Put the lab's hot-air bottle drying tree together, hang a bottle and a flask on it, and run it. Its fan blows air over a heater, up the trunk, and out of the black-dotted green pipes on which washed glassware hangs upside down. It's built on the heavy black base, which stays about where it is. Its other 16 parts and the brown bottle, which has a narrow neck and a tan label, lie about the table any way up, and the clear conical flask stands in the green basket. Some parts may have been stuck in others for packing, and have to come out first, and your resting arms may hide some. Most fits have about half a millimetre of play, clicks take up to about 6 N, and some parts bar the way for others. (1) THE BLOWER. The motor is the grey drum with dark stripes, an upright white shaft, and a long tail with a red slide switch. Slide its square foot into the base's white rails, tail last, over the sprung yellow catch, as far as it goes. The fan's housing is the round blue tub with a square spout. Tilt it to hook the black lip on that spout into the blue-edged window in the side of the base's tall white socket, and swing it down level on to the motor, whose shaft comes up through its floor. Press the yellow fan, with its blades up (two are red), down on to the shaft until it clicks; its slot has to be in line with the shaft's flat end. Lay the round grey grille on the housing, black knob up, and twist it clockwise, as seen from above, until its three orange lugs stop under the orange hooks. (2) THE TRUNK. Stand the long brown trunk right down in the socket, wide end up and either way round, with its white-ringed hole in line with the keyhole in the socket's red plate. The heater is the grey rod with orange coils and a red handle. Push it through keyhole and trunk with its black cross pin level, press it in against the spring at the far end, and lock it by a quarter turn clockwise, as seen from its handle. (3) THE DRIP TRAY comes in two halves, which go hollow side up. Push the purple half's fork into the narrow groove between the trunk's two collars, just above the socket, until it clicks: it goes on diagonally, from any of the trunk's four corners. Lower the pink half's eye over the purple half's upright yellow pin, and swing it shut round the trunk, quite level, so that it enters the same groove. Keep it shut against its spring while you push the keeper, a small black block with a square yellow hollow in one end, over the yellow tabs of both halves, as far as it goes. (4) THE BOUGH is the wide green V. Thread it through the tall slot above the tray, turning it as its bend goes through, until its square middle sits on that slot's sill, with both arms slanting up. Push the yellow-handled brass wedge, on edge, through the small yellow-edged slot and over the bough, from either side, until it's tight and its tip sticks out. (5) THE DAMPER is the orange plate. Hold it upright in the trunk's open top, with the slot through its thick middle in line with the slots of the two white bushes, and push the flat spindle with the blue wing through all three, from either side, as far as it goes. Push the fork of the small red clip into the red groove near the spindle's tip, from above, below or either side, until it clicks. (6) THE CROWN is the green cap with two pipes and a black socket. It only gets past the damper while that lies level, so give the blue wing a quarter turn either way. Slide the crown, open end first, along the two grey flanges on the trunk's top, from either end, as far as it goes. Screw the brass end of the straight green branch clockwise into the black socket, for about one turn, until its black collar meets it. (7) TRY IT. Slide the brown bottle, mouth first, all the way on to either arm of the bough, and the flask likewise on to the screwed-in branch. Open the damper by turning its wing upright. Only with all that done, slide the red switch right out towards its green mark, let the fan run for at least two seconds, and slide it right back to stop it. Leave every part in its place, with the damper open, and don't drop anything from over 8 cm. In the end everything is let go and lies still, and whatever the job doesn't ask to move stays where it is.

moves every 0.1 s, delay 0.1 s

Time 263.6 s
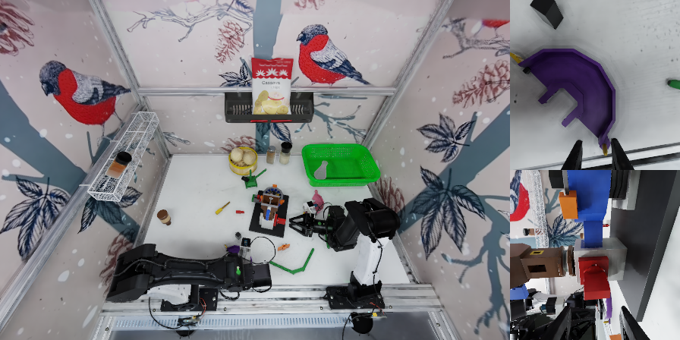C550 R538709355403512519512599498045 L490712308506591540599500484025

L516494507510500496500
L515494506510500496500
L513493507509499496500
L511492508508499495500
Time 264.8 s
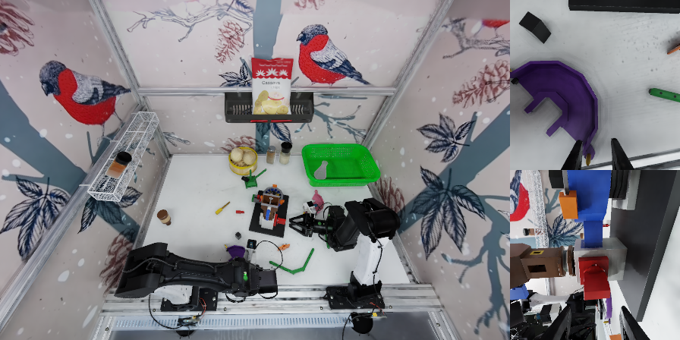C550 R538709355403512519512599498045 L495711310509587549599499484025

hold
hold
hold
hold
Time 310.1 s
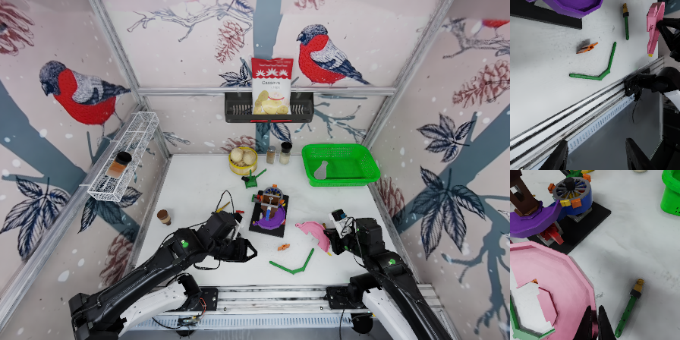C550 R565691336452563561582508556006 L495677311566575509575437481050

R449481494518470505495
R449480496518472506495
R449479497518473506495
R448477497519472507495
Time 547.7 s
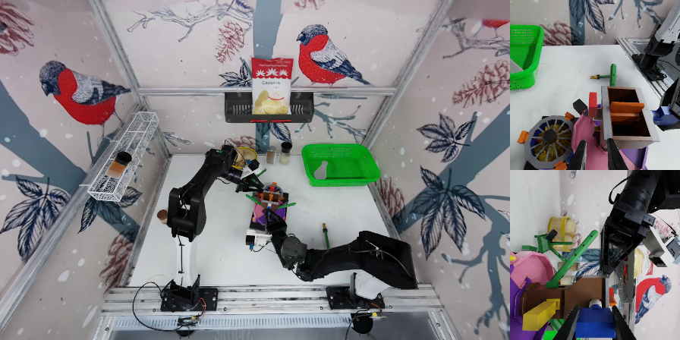C550 R511675350467500594500400500029 L508671375589539477480490403018

L501473503508500492500
L501477501506500493500
L501481500505500494500
L501484499505500496500
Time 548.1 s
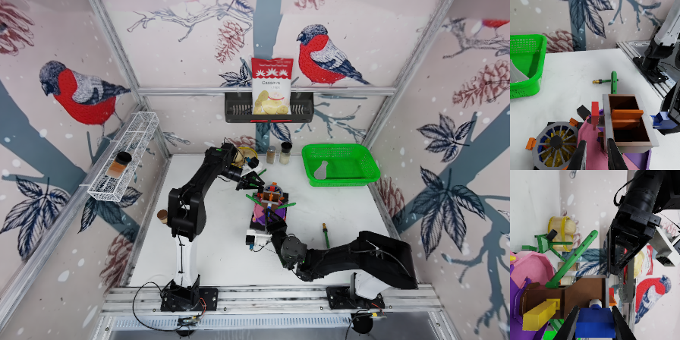C550 R511675350467500594500400500029 L509667375591536478478496402018

L500488499504500497500
L500494500
hold
L500503501
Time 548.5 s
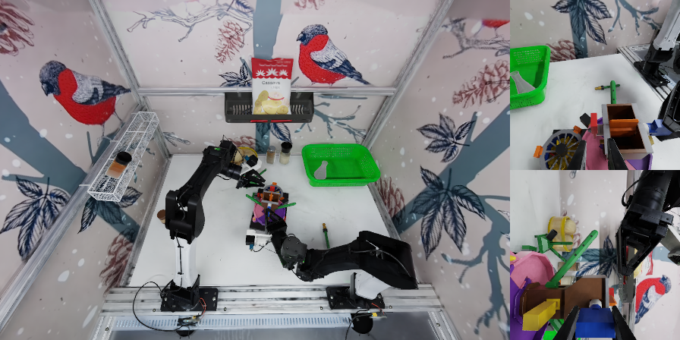C550 R511675350467500594500400500029 L509663375592534479478500402018

L499504501
L499504501
L499504501
L499504501
L499504500
L499504500
L499503500
L499504500
R500500498 L498499514500497503500
R499500496 L497495529502494504500
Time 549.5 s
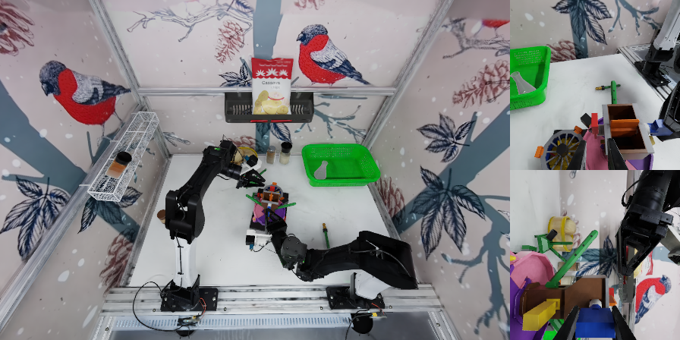C550 R511675350467500594500400500029 L509663375592534480478500402018

R499500494 L488501539502491507506
R499500492 L479513541499488509506
R498500492 L481520529497490509500
R497500491 L479527524495490510505
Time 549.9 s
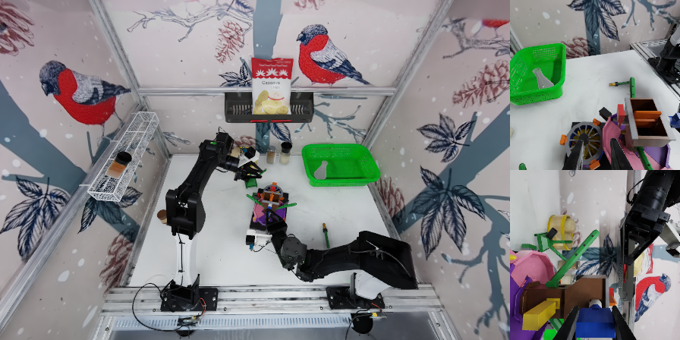C550 R512675350468500595500400500029 L504663387591539490489502401024

R498500491 L478529523496491510505
R498500491500500499490 L474533525496490511500
R498500491499500498490 L470540527496489512500
R498500492499500497490 L470544526496489513500
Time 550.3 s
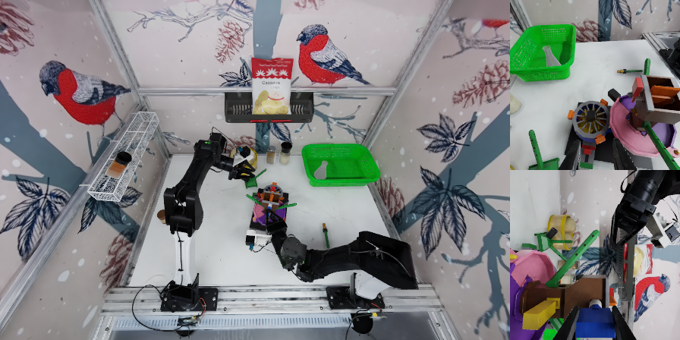C550 R511675350468501595498400500029 L496669392588547497498498400028

R498500492498500495490 L471545524495490513500
R498500492498500496490 L480537519496493510500
R498500493498500495490 L482538521496493510500
R498500493498500495490 L482540523497493511500
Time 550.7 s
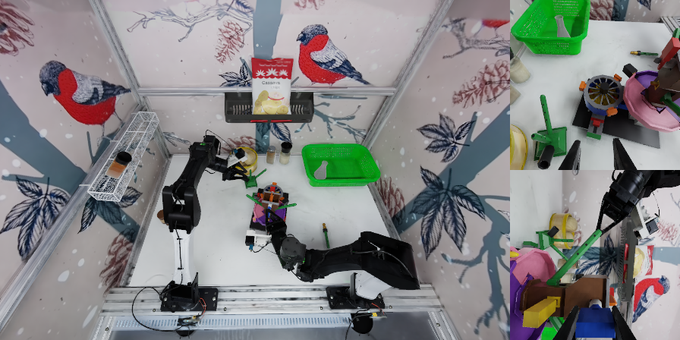C550 R511675350469502595495400501029 L489679397584555502506494400028

R498500493498499494490 L481541525497492511500
R499500493498499492490 L483543531498492512500
R499500493498499491490 L486541535500492512500
R498500494497499491490 L492536537501493511500
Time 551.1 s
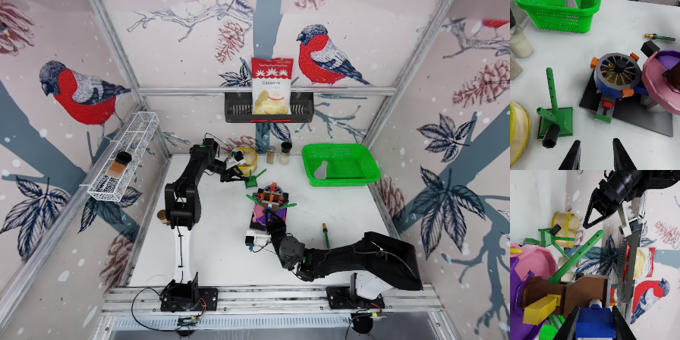C550 R511675350469506595489401502030 L485690405578563505513492401028

R498500494497500491490 L496532534502494510500
R498501494497500491490 L501527531502495508500
R499500494498499491490 L504523527502496507500
R499500494498499492490 L505518523502497506500
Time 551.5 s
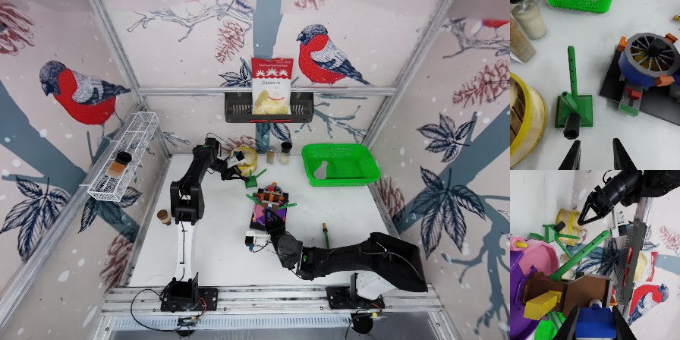C550 R511675350470509595483402504030 L483696412573567510518495402028

R499500494498499493490 L508516518502498505500
R498500494498499494490 L509515515502498504500
R499500494498499494490 L508514513501498504500
R499500494498499495490 L507514514502499503500
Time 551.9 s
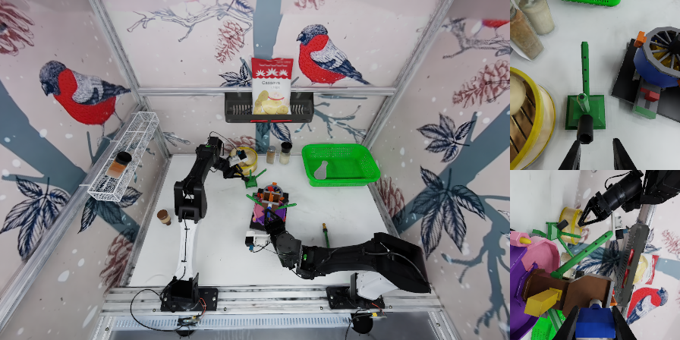C550 R511675350470512595478403505030 L485699416571569512520497402028

R498500494498499495490 L507513514502499503500
R498500494499499496490 L506513511501499503500
R498500494498499494490 L506511509501499503500
R499500495498499493490 L505509506
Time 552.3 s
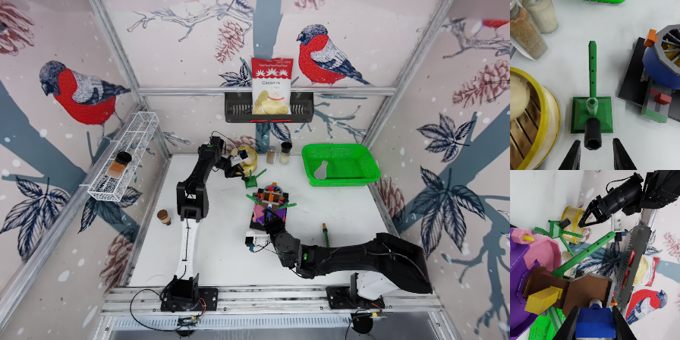C550 R511675350471514594473404506030 L486700419570570513520498402028

R499500496498500492490 L504509505
R499501496498500492490 L503508505
R499501496497500489490 L503508505
R499501496497499486490 L503507504
